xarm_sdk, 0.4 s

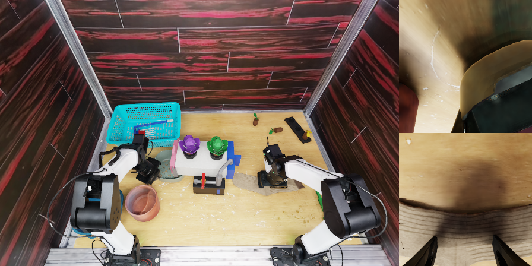R 284 -246 17, 16 -1 -99, -4 -100 0, 65. L 305 239 55, 10 -29 -95, 85 -47 24, 4. Camera -117 52 882, 63 0 -78, -1 -100 -1
right.set_servo_cartesian([283.6, -245.9, 17.5, 180.0, -9.3, -2.2])
right.set_gripper_position(579)
left.set_servo_cartesian([305.2, 239.5, 55.1, 166.0, 11.5, 58.4])
left.set_gripper_position(35)

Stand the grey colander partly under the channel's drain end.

right.set_servo_cartesian([186.5, -223.6, 10.5, 179.8, -3.5, -3.8])
right.set_gripper_position(584)
left.set_servo_cartesian([304.8, 219.5, 57.4, 165.9, 10.8, 58.8])
left.set_gripper_position(0)
